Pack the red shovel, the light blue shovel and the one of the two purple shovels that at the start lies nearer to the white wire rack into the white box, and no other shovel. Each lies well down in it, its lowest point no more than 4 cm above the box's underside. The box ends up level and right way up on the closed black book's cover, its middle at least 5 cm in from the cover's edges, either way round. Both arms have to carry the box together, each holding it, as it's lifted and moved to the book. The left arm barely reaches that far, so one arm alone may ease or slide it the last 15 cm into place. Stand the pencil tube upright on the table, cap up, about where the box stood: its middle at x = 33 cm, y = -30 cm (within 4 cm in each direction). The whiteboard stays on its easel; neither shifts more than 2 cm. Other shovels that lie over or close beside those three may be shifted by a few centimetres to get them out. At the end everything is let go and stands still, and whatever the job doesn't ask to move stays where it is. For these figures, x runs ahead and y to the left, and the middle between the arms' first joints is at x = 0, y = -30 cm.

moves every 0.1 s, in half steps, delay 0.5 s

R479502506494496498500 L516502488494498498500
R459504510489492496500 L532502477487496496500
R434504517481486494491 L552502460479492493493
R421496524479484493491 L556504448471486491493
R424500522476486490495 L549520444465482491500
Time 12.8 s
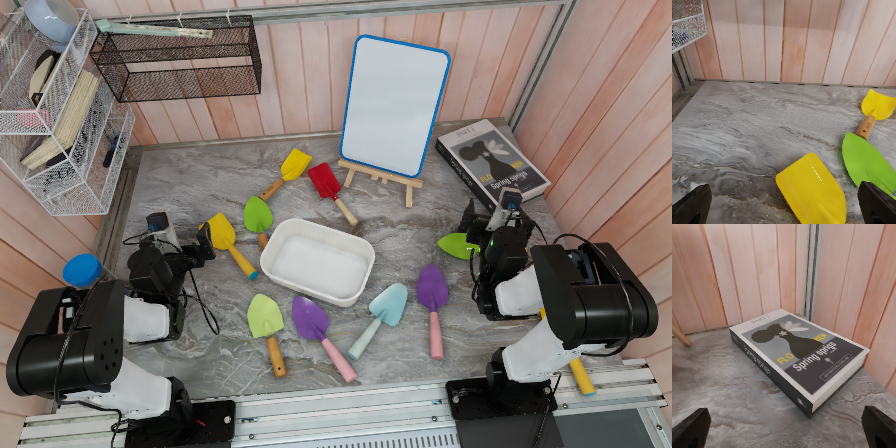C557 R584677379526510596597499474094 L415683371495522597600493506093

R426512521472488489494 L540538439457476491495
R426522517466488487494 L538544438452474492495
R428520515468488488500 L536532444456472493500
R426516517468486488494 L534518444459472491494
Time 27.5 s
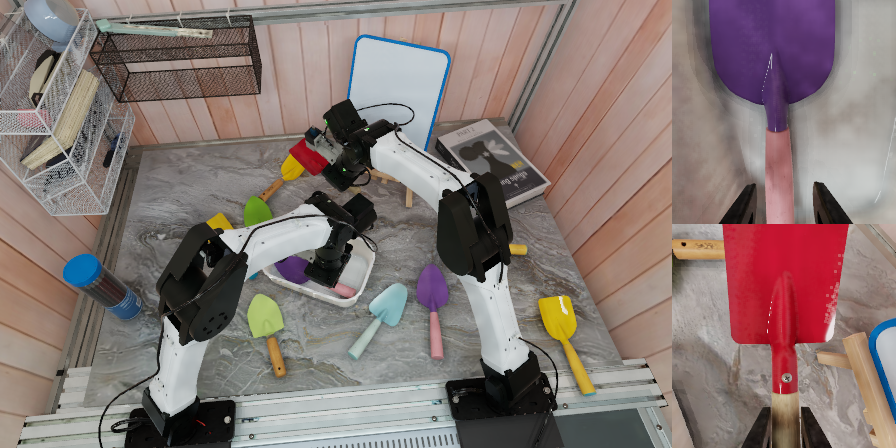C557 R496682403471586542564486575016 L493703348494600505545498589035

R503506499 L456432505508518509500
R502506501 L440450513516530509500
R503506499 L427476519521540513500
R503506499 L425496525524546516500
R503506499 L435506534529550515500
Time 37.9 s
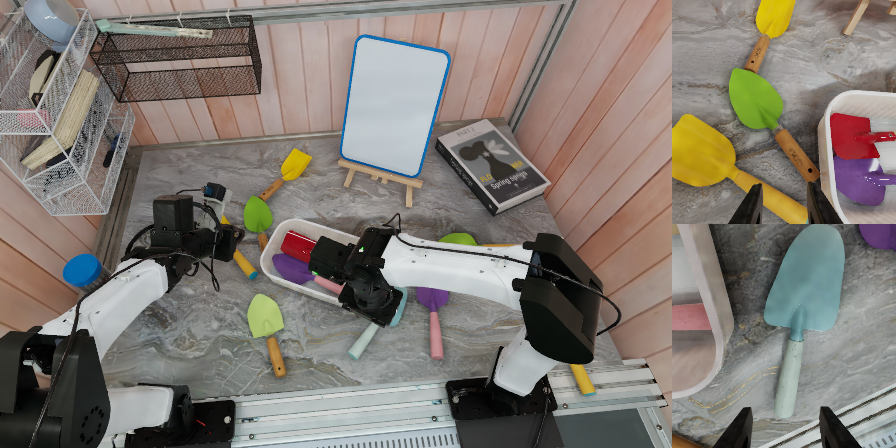C557 R514690322507599508587498451040 L445681365533568565593487466028

R503496505507510504500
R502492507507508504500
R501488509508506502500
R501486509508504502500
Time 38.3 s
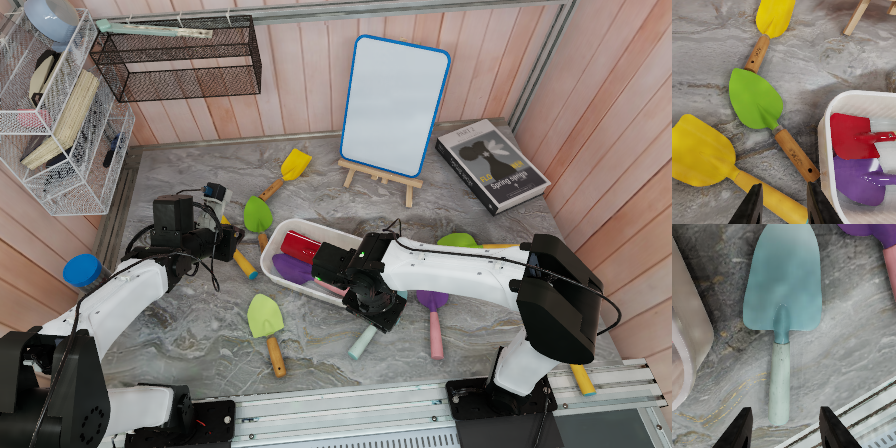C557 R516693320510599506583495444040 L445681365533568565593487466028

R503486509508504502500
R503486509508504502500
R503486509508504502500
R504486508508504502500
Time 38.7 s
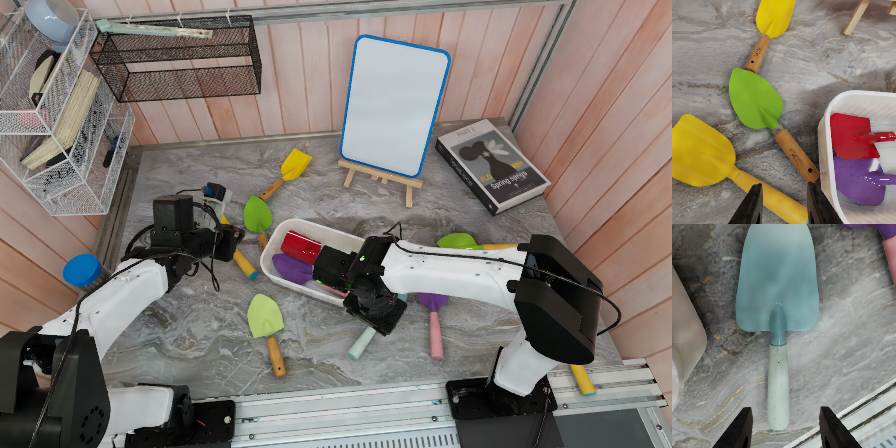C557 R516694319510599506581495442040 L445681365533568565593487466028

R504486508508504502500
R504486508508504502500
R504486508508504502500
R504486508508504502500
R504486508506502500500
R504490508506502500500
R506496508
R505496506
R505496506
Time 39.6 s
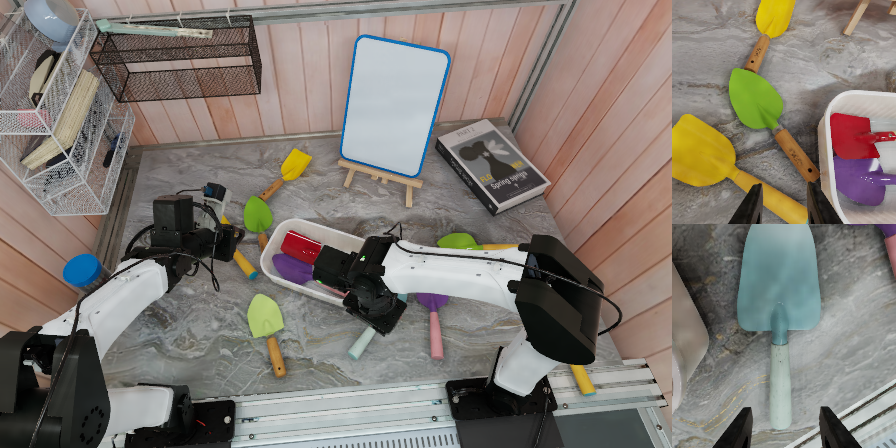C557 R516694320509599506581496441040 L445681365533568565593487466028

R505496506
R505496506
R505496506
R505496506
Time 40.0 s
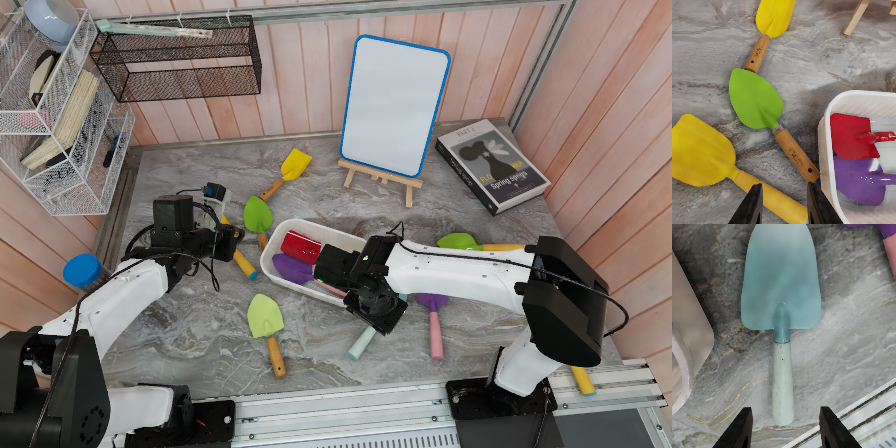C557 R516693320508599507580498440040 L445681365533568565593487466028

R503498503
R504498501
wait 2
R502518501
R502538501
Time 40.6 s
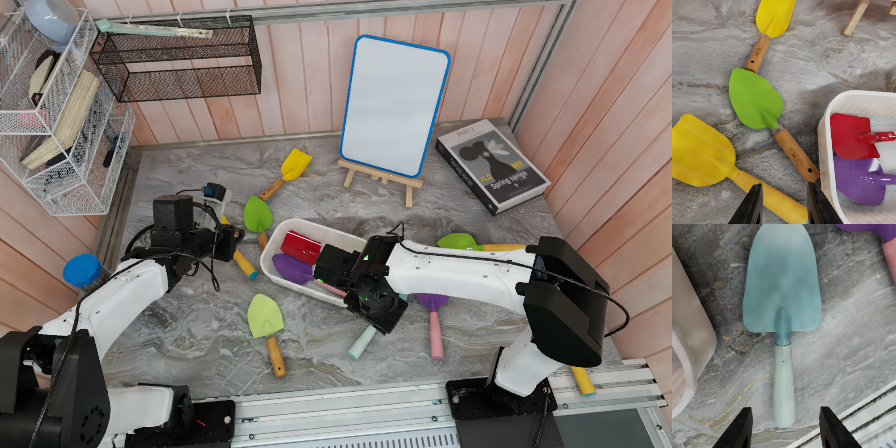C557 R516693320508599509580499440040 L445681365533568565593487466028

R502558501
R497570501
R490570505
R487570507
R487556508
R487546507
